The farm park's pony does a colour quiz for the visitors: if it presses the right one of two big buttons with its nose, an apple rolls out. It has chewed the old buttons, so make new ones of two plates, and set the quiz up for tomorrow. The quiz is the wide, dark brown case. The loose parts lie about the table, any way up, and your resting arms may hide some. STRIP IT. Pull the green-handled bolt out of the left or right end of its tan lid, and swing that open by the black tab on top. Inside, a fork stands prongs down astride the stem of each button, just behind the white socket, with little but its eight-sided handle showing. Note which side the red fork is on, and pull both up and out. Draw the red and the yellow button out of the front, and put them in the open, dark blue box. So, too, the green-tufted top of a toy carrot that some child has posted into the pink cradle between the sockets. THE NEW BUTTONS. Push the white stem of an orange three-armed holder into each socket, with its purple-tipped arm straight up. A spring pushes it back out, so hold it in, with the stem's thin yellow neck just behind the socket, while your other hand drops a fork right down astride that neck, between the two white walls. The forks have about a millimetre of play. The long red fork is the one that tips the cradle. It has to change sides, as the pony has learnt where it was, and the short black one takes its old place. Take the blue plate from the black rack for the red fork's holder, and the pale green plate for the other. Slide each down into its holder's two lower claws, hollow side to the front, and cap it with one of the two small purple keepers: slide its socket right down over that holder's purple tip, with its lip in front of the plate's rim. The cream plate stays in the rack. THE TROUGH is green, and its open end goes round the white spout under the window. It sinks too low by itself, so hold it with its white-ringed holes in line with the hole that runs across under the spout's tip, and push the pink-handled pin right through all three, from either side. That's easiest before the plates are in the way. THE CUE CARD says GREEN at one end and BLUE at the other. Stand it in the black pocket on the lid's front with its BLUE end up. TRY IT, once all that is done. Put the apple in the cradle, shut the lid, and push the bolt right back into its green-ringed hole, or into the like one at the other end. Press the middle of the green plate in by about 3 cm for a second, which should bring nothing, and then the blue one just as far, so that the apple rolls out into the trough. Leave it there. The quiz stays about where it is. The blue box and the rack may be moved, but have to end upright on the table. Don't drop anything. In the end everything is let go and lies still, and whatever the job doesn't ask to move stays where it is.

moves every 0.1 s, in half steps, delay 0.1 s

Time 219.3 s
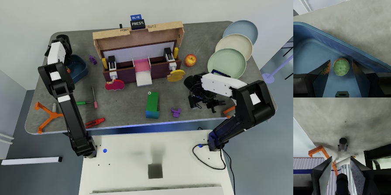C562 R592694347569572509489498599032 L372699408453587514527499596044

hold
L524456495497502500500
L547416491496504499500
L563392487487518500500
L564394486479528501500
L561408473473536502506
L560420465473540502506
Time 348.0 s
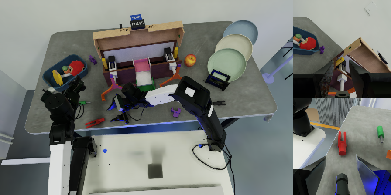C562 R449697327417548470465499594051 L427640351493517598571431517031

R462518491500502500487
R474506495
R479502501500504503495
R479504501500502503495
R478506499
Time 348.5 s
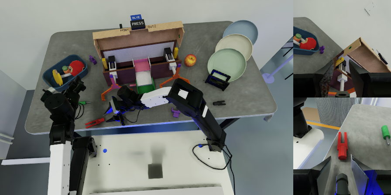C562 R443701325417548470465499594035 L427640351493517598571431517031

R481506495
R482504497
R483504499
R483504499
R484502501
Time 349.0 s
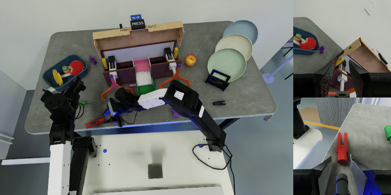C562 R440703324418548469465499593034 L427640351493517598571431517031

R489498501
R493496502
R496498502500504500465
R496498502500504500465
R496498502500504500479
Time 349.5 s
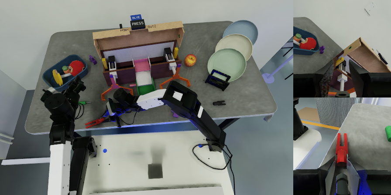C562 R439703324418548469465499594017 L427640351493517598571431517031

R498498503502502501483
R498498503502502501483
R499498502500500500483
hold
hold
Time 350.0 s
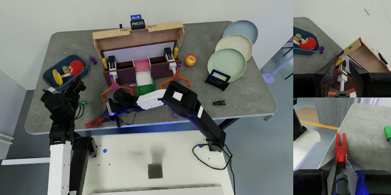C562 R439703324417548470466499594017 L427640351493517598571431517031

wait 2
R506470499504500495490
R512442501508498493490
R513426500510498493490
R525428504518496486490
R541440506525494474490
R550444510528492466490
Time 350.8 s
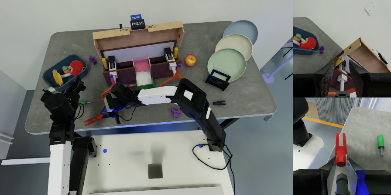C562 R443688325423558474464494593017 L427640351493517598571431517031

R553444513528492466490
R541472506518494476490
R541472509518494476490
R546462515522494474490
R539464512517494481490
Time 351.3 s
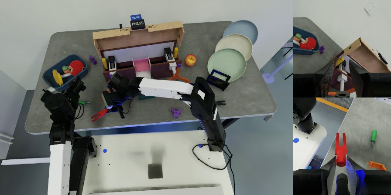C562 R451677328438576483457485589017 L427640351493517598571431517031

R543464516519494479490
R550460523523492477490
R546464522520492480490
R551468526519492479490
R556462533521492479490
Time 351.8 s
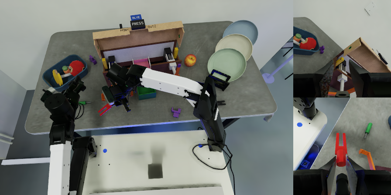C562 R460668333449586492450479584017 L427640351493517598571431517031

R553464533520492480490
R553472536520490480490
R553474543522488481490
R556474548522488481490
R555474553522486484490
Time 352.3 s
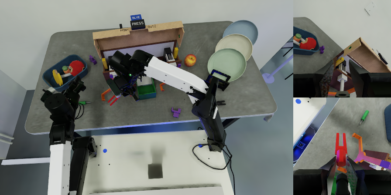C562 R471658343460592505442471576017 L427640351493517598571431517031

R553478556521486486490
R551478559523486487490
R535488537514490491490
R532490537514488491490 L526498512500504507495
R535486547517486491490 L555498524497510513495
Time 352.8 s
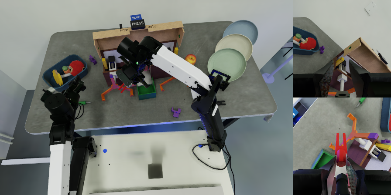C562 R480654355466593515434465566017 L430640351496517598572432515029

R544482564520486490490 L561496532497510520500
R532492544513490493490 L530494520499502514500
R531494542513488493490 L534494518499502514494
R531492549516486492490 L550494520498504516494
R540486566522484491490 L565498527497506518500
